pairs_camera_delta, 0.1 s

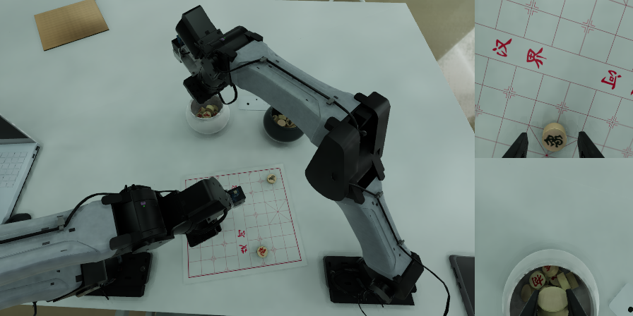R -103 -187 557, -38 -4 92, 73 -62 27, 25. L -63 148 499, 30 26 92, 42 83 -37, 46. Camera 561, -1 -40 -92

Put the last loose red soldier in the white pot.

R: position x=+1 y=+7 z=+14 rotation rx=-0.9 ry=+1.5 rz=-0.1 grip=-11 | L: rotation rx=-0.1 ry=+0.0 rz=+0.1 grip=+1
